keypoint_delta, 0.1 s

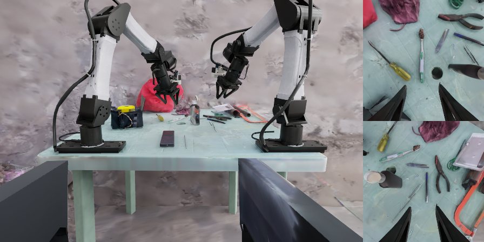R 184 104 1008, -31 85 43, 81 0 59, 43. L -52 134 1037, 27 88 38, 83 -1 -56, 59. Camera 236, 0 21 98, 100 0 0

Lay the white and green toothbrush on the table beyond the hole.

R500500500496499497504499503 L498478497513492510505492515
